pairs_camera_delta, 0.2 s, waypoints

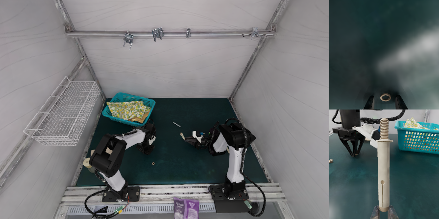R 145 205 909, -99 -5 16, 14 -79 60, 10. L -122 286 896, -1 65 76, 88 37 -31, 24. Camera 882, 1 -65 -76

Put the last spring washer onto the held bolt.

R: position x=+0 y=+0 z=+0 rotation rx=+0.8 ry=-0.1 rz=+0.1 grip=-10 | L: rotation rx=-0.2 ry=+0.1 rz=+0.1 grip=-4
